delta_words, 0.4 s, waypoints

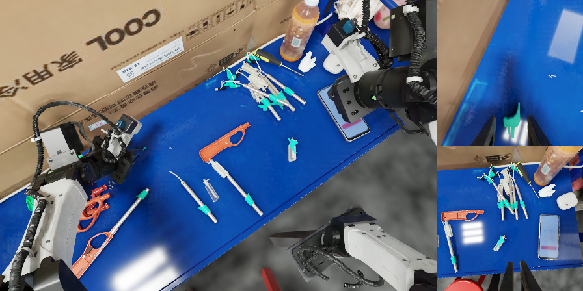R 215 501 253, -23 89 40, 86 0 51, 8. L -203 707 206, 38 76 53, 80 1 -60, 34. Camera 742, 1 96 29, 100 -1 0

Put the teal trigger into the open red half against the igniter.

R tipaway 0 open 1 L down 19 near 1 tipnear 2 close 14
